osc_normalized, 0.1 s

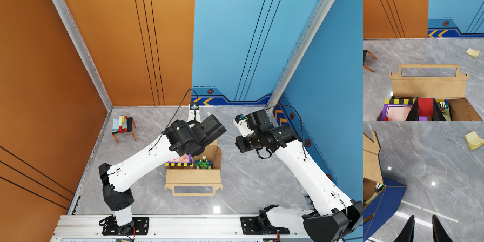R 280 -204 236, 47 16 -87, 34 -94 1, 26. L 281 12 346, 81 -1 -59, -3 -100 -2, 16. Camera -135 49 875, 65 1 -76, 0 -100 -1

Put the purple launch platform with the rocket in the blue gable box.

[0.000, 0.000, 0.000, 0.000, 0.000, 0.000, 0.44, 0.003, 0.000, -0.021, 0.000, 0.000, 0.000, 0.97]
